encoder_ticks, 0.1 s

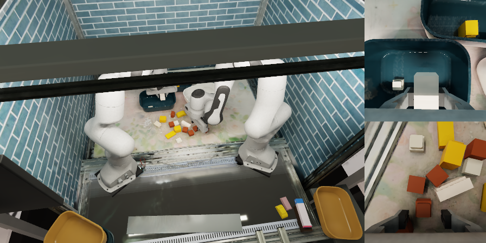R joints -25 17 17 -158 -34 172 7, 222 -75 48, -1 0 -100, 90 43 -1, 52. L joints 12 21 11 -133 -9 154 20, 453 115 95, 0 0 -100, 3 -100 0, 31. Camera -571 113 1191, 59 -8 -81, -13 -99 0
1762,2237,2241,255,1659,4002,2131,52,2186,2289,2174,532,1950,3799,2277,31

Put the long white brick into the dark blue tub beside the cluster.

1762,2237,2241,255,1659,4002,2131,53,2185,2286,2175,524,1952,3800,2276,26
